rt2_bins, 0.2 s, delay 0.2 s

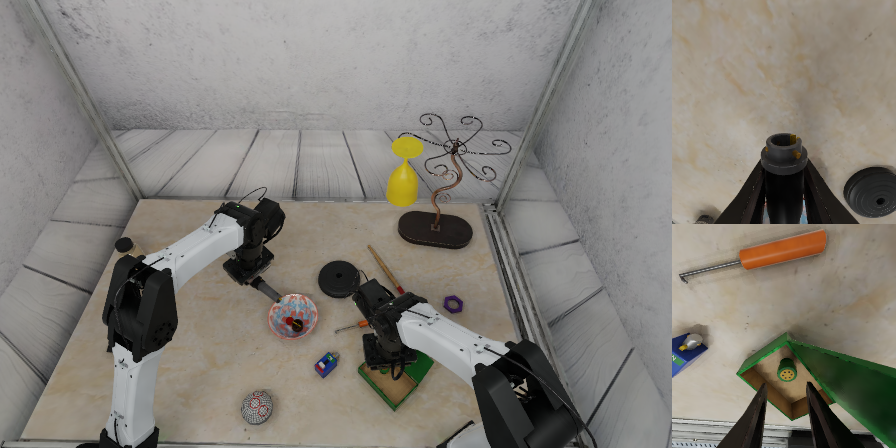R 206 -178 57, 8 1 -100, 13 -99 0, 41. L 398 149 95, 14 19 -97, 77 -64 -1, 31. Camera -131 -80 895, 66 2 -75, 2 -100 -1

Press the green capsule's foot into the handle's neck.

0 128 128 123 129 128 127 146 128 128 128 128 128 128 210
